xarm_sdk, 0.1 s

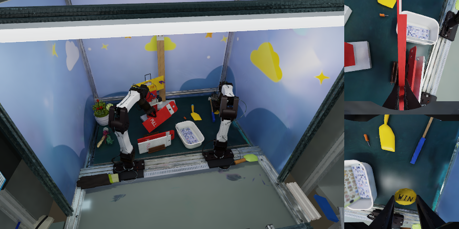R 283 -367 174, 20 9 -98, 15 -99 -6, 44. L 245 104 218, 3 -50 -87, -93 -33 16, 9. Camera -795 143 1051, 77 -12 -62, -15 -99 0
right.set_servo_cartesian([283.2, -366.6, 173.7, -176.7, -12.4, 8.1])
right.set_gripper_position(403)
left.set_servo_cartesian([244.9, 104.4, 217.6, 169.6, -28.1, -65.5])
left.set_gripper_position(78)

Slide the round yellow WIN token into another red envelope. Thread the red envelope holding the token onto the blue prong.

right.set_servo_cartesian([281.3, -333.0, 221.1, -176.6, -19.2, 4.5])
right.set_gripper_position(0)
left.set_servo_cartesian([258.2, 84.9, 243.8, 163.1, -38.2, -59.9])
left.set_gripper_position(0)
